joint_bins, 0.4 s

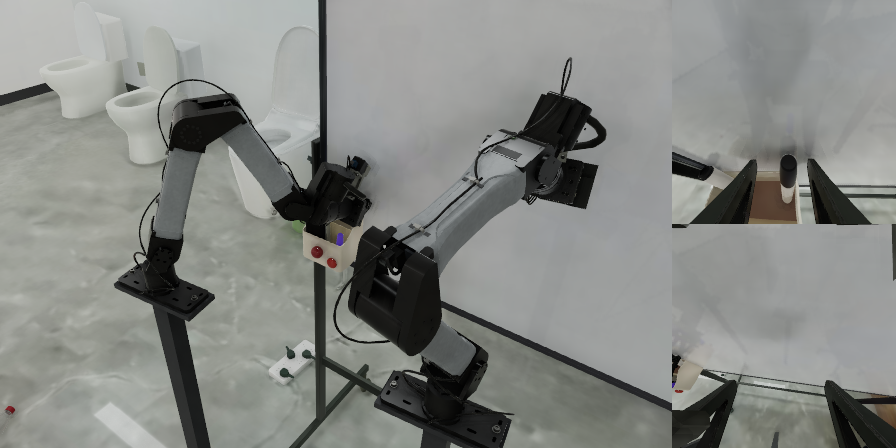R joints -18 50 66 -47 -14 -11, 272 -357 1267, 86 -3 -51, -1 -100 3, 92. L joints -47 109 49 34 -41 -9, 396 51 1040, 94 -4 -34, -10 -98 -14, 53. Camera -575 -426 1695, 73 40 -56, 49 -87 1

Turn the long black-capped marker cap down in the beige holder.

128 128 128 128 128 128 255 128 127 128 127 129 127 144
